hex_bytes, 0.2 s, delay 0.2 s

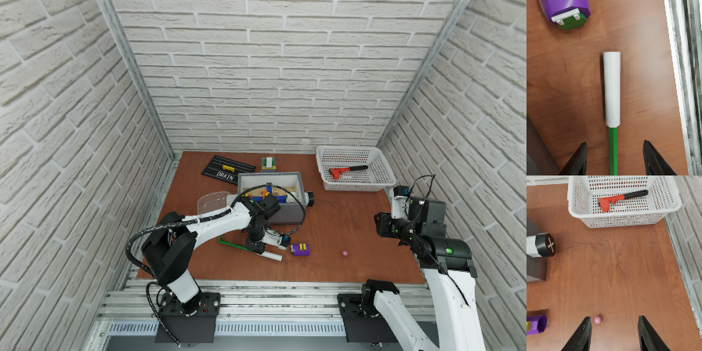R 397 597 337, 8 70 71, 99 -1 -11, 43. L 5 776 320, 18 98 -7, -28 -2 -96, 50. Camera 865, 1 76 65, 100 -2 0

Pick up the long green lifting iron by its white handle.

8008008008008008008D47DE7FC9207F08037FD793
